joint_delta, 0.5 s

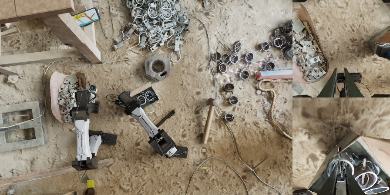R joints 51 110 80 -58 1 -33, 231 51 50, 4 2 -100, 99 -10 3, 18. L joints 15 67 66 -77 3 15, 206 276 172, 20 0 -98, 0 -100 0, 18. Camera 215 -27 1444, 6 1 -100, 17 -99 0

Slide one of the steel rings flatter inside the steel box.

R499505502508504499499 L500500500500500500501
